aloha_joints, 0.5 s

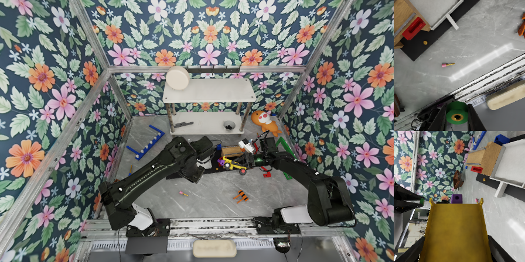R joints 8 80 44 -24 -76 13, 244 -110 191, -2 97 -23, 30 -21 -93, 68. L joints -55 84 94 -92 -3 -22, 157 99 255, 12 -6 -99, -54 -84 -1, 25. Camera -125 84 908, 63 -1 -78, -2 -100 0
[-0.959, 1.470, 1.636, -1.605, -0.049, -0.386, 0.26, 0.141, 1.400, 0.768, -0.411, -1.321, 0.222, 0.72]

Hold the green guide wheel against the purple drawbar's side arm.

[-0.914, 1.735, 1.803, -1.586, 0.047, -0.518, 0.09, 0.168, 1.374, 0.836, -0.755, -1.339, 0.006, 0.54]
